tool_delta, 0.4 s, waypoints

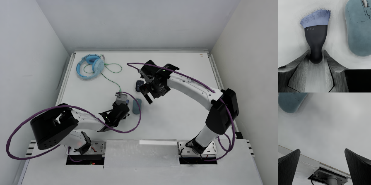R 91 699 355, -13 97 20, 82 -1 58, 87. L -108 834 340, 15 61 78, 98 3 -22, 25. Camera 856, 0 87 49, 100 0 0

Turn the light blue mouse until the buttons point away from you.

R500500501500499499501 L500502500499500500523
